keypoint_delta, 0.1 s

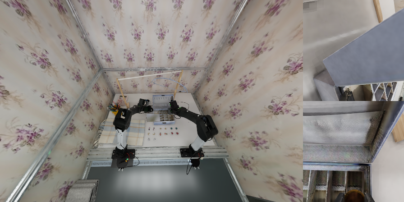R 221 804 528, -2 81 58, 100 -2 7, 23. L 18 820 543, 78 58 24, 63 -74 -24, 0. Camera 886, 0 77 64, 100 0 0

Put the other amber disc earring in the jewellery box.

R498493506502490513491492512 L500508499497506497496505496
